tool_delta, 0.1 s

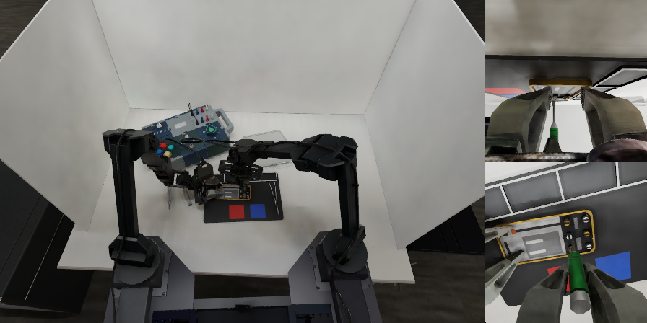R -3 870 476, 3 100 -2, 98 -3 -21, 13. L -87 943 490, 78 62 12, -13 -2 99, 34. Camera 961, 0 84 55, 100 0 0

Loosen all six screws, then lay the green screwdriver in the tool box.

R510491491503500549487 L509497501501503500501
